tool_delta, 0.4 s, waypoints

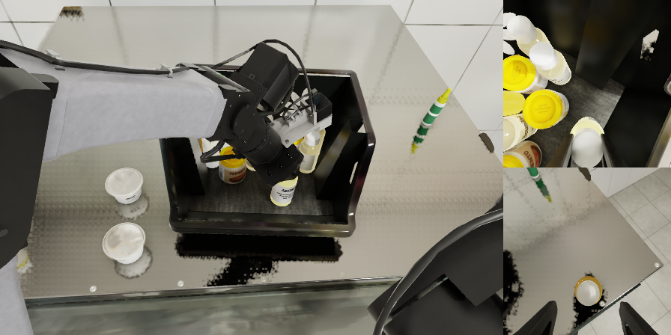R 430 432 290, 30 78 55, 88 0 -48, 59. L 85 454 386, 51 82 28, 50 -1 -86, 27. Camera 556, 4 76 64, 100 -5 0

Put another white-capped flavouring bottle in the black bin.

R501499499502501498501 L522500507498509505473
